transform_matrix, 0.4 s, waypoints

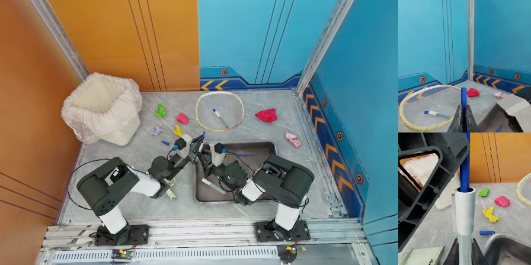R 281 -3 141, 73 69 -3, 65 -70 -31, 14. L 299 -8 229, 66 -71 24, -73 -68 0, 5. Camera -120 -8 912, 55 1 -84, -2 -100 -2
right matrix: 0.228 0.650 0.725 0.281 -0.204 -0.696 0.688 -0.003 0.952 -0.305 -0.026 0.141; gripper: 0.014
left matrix: -0.164 -0.731 0.662 0.299 0.173 -0.682 -0.710 -0.008 0.971 -0.002 0.238 0.229; gripper: 0.005

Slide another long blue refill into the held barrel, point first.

right gripper: 0.000
left matrix: -0.159 -0.731 0.664 0.298 0.166 -0.683 -0.712 -0.008 0.973 -0.003 0.230 0.226; gripper: 0.000
